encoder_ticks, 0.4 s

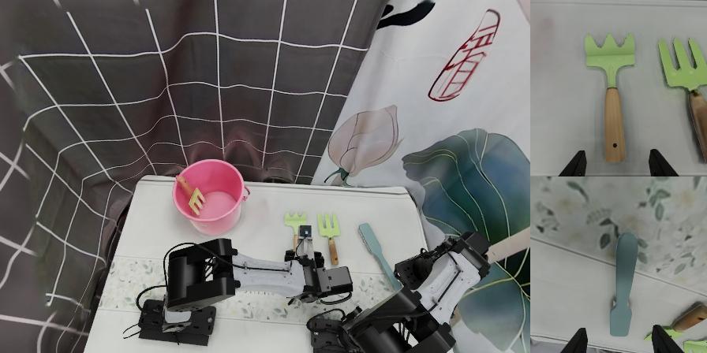R joints -49 72 50 -62 -12 105, 165 -368 106, 22 7 -97, -44 90 -4, 50. L joints -77 106 65 -38 -42 -76, 195 -90 72, 69 2 -72, 5 -100 2, 50. Camera -86 5 913, 53 3 -85, 10 -99 2
1488,2871,2618,1341,1913,3240,50,1175,3255,2786,1621,1566,1184,50

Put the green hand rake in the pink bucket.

1490,2892,2567,1389,1909,3277,50,1177,3264,2781,1615,1538,1186,49
